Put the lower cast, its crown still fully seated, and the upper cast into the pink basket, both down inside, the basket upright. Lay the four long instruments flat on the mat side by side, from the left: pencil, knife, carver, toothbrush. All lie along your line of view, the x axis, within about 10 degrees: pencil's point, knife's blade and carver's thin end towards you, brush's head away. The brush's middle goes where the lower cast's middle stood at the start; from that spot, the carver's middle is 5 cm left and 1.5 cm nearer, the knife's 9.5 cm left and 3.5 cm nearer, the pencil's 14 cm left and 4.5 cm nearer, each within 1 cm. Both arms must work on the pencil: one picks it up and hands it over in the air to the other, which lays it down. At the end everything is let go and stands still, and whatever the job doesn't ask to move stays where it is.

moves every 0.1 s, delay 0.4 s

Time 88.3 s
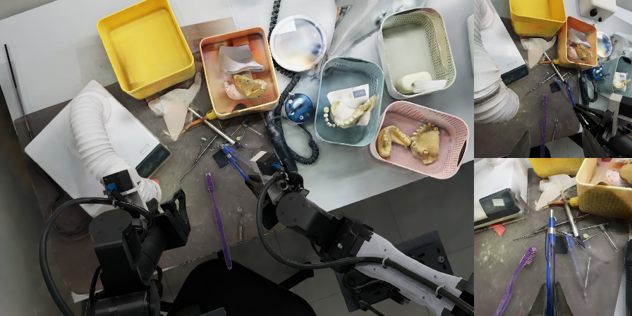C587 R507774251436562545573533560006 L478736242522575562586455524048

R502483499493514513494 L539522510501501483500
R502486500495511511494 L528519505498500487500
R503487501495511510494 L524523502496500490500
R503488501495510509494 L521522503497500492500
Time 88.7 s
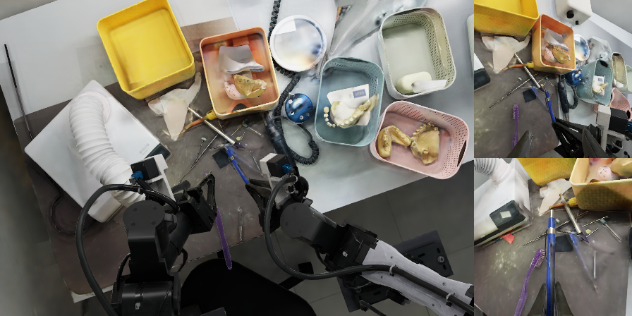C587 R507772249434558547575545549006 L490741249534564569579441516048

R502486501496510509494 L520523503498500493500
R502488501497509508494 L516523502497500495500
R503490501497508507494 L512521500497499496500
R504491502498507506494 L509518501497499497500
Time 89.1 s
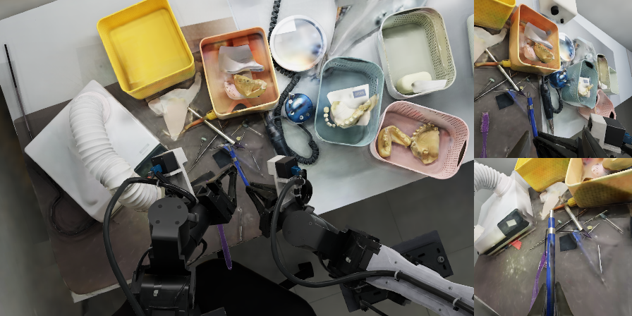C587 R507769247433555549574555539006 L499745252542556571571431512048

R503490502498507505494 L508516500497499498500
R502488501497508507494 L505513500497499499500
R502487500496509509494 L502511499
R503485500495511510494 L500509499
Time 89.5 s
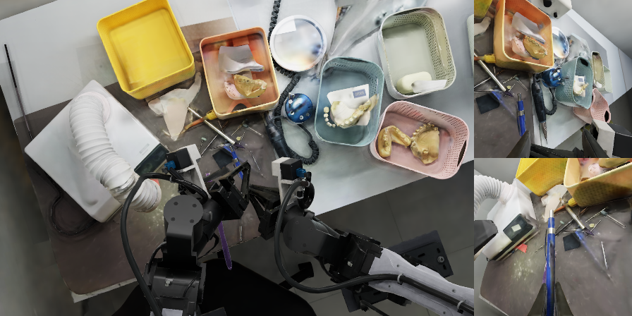C587 R507768246432554551572561533006 L505749254546553571568427510048

R504486500495511510494 L500508499
R504489501497509507494 L500508499
R504492503498507505494 L500508499
R504495504500505502494 L500508499
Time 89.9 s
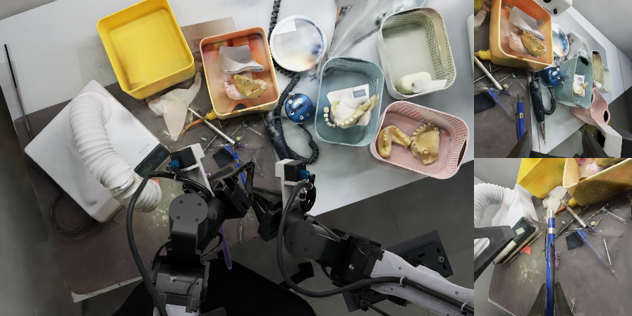C587 R507766245432551552570567526006 L506751254547553570566426511048

R504495503500504502494 L500508499
R504495503500504501494 L500507499
R504495503501504501494 L500505499
R503494503501503502494 L500502499
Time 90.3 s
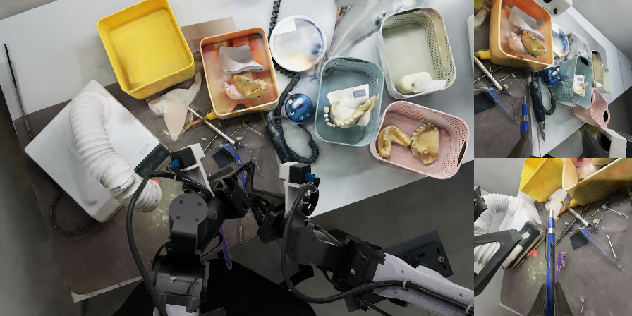C587 R507764245432550553568571521006 L506751254547553570566426511048

R503493503501503502494
R502494503501503502494
R502493503501503502494
R502493503501503502494
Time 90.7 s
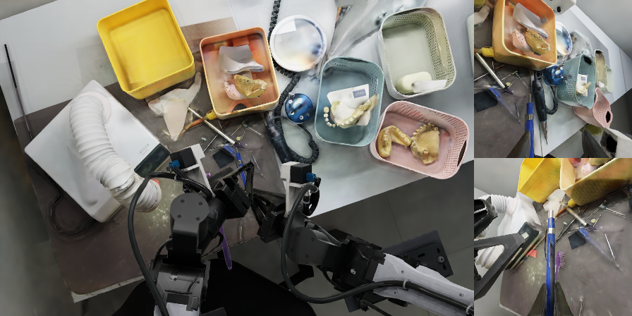C587 R507765245432550554568570520006 L506753254546554570566426513048

R502493503501503502494
R502493503501503502494
R502493503501503502494
R502493503501503502494
R502494502501502502494
R501495502
R501498501
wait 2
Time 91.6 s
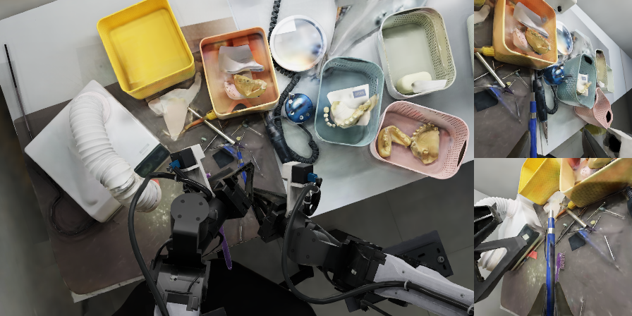C587 R508764245433549555568571519006 L506753254546555570567426513048

L502507501498500500500
L503514501496500500500
L503514501495500500500
L502514501495500501500
L503512501496500501500
L502513502496499501500
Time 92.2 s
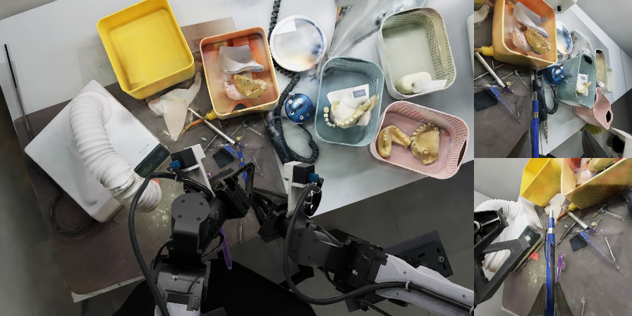C587 R508763246432548556567572519006 L507753254547555569567427513048

L501512502496499500500
L500511502496499500500
L500510501496500500500
L499510501497500501500
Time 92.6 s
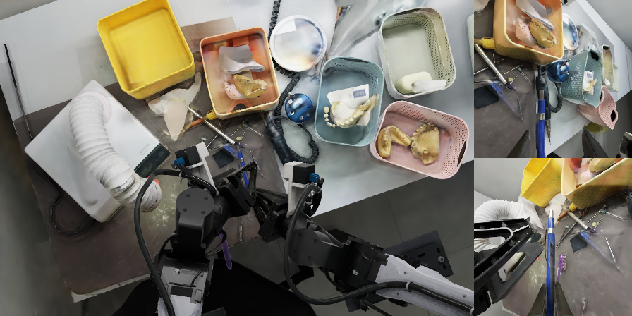C587 R508763246432548556567572519006 L508758254547558567567428516048

L499510501497500501500
L499508501
L499505501
L500503501
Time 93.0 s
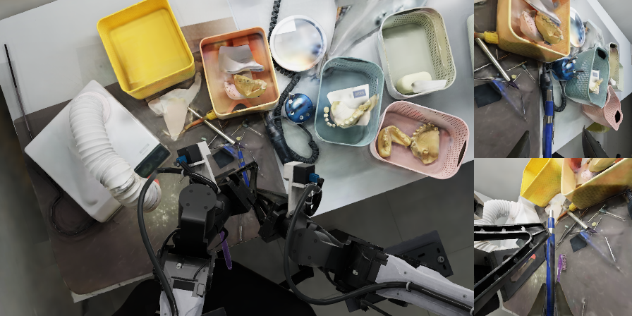C587 R508763246432548556567572519006 L508761254546561565567429519048

L500502501
L499503501
L499503501
L499503501
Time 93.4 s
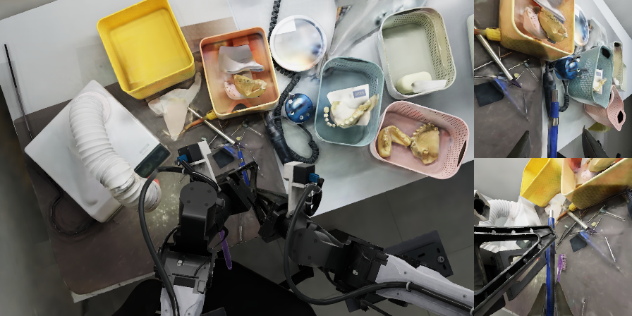C587 R508763246432548556567572519006 L508762254546562564567429520048

L499503501
L500503501
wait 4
L499499501500500500460
L500499501500500500460
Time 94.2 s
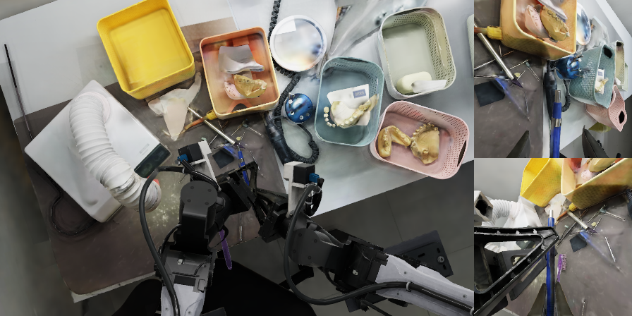C587 R508763246432548556567572519006 L508763254546562563568429521048

L500498501500500500475
L500498501500500500492
L500498501500499499493
L500498501499498498493
L500498501499498498493
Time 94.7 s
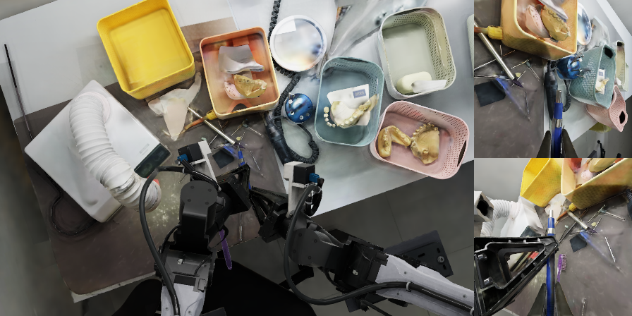C587 R508763246432548556567572519006 L508763254546563563568430520009

hold
L500498501499498498494
L500498501499498498494
L500498501499498498494
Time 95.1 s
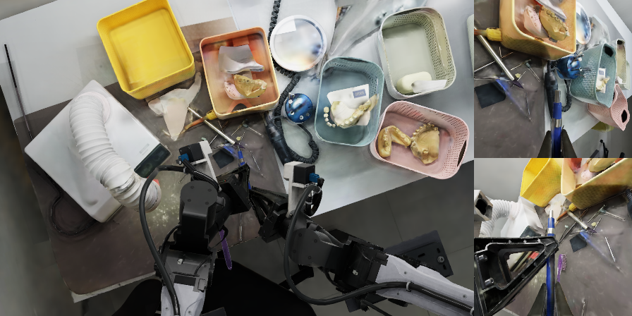C587 R508763246432548556567572519006 L508763254546563563569430519008

L500498501499498498494
L500498501499498498494
L500498501499498498494
L500498501499498498494
L500498501499498498494
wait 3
L500498501
L500498501
L500498501
L500498501
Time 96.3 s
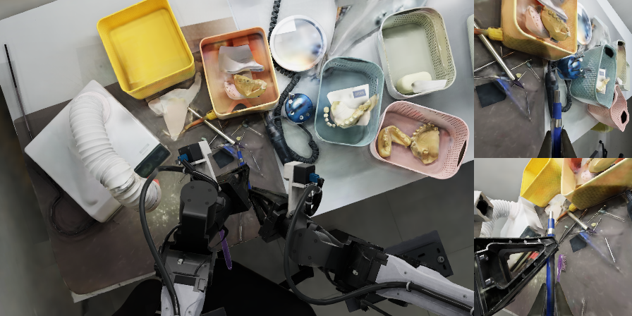C587 R508763246432548556567572520006 L508763254545563563568430520008

L500498501
L500498501
L500498501
L500498501
L500498501
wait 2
L500498501
hold
R501500500
R503501501
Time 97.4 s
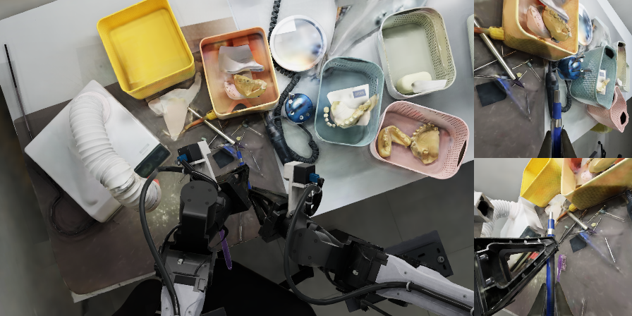C587 R508763246432548556567572520006 L508763254545563563568430521008

R503501501
R502501500 L501498501
R502501500500500500516
R502501500500500499516
R502501500500500499512
L500499500502503502494
L500499500502503503494
L501500500502503503494
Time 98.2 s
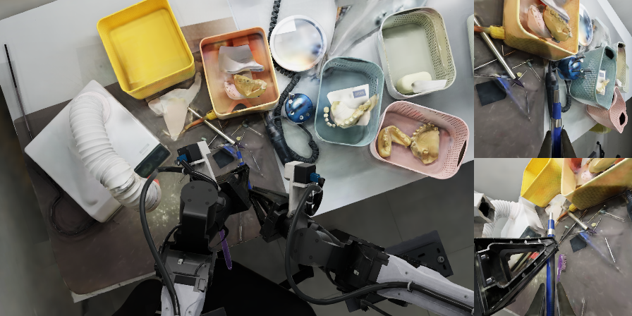C587 R508763246432548556567572519015 L508763254545563563567429523007

L501500500502503502494
L500500499502503503494
L500501499502503503494
L500501499502503503494
L500501499502503503494
R511495492 L493492497502502502494
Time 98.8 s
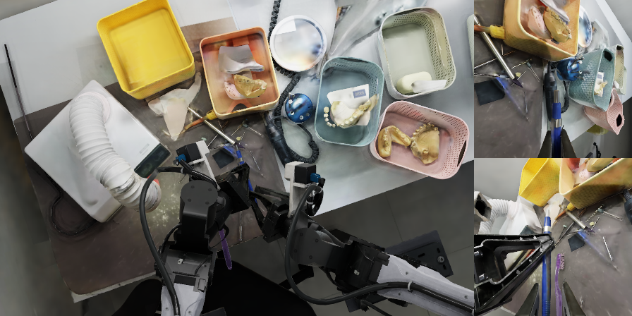C587 R509764245433549556567571519021 L508763254545563564565428524007

R522491483 L485484495503501502494
R528479488500500498500 L482488486503502505494
R529475498501501494500 L478493481504501509494
R516471503502501496500 L486501481503503509494
R514463510503499495505 L483513474500503511494
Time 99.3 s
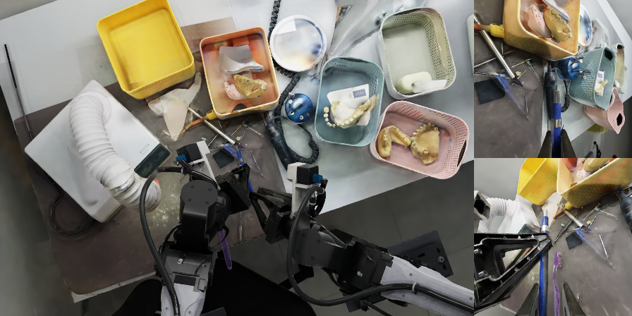C587 R512762243432549555568571520021 L508763253546564561565429525007

R521469514501498489505 L479525466497502514494
R517476513501497489500 L475526459497502517494
R507478509502495493500 L474521458499503519494
R503484505502494494500 L472519458500503520494
